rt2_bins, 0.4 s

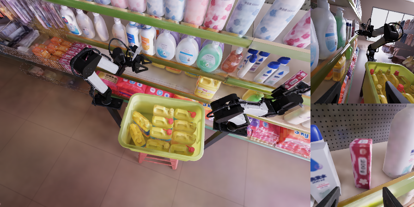R 194 -635 394, 87 -48 -6, -49 -87 -5, 65. L 192 162 385, -9 -99 9, -98 10 19, 68. Camera -407 -17 1077, 45 10 -89, 22 -98 0

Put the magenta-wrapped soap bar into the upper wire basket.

0 128 128 128 128 128 129 77 128 128 128 128 128 128 70
